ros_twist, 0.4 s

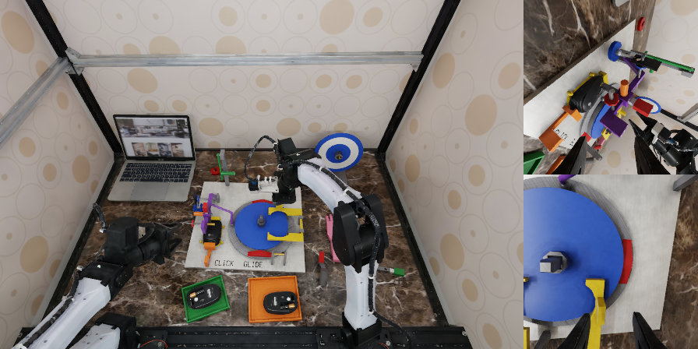R 411 -105 118, 19 27 -94, 98 3 21, 41. L 268 196 133, 68 -50 -53, 56 -10 82, 47. Camera -135 -54 879, 65 0 -76, -1 -100 0

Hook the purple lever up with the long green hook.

right_twist: {linear: {x: 0.072, y: 0.116, z: 0.021}, angular: {x: 0.63, y: -0.68, z: 0.32}}
right_gripper: {position: 0.042}
left_twist: {linear: {x: 0.076, y: -0.050, z: -0.062}, angular: {x: 0.01, y: 0.02, z: 0.01}}
left_gripper: {position: 0.046}
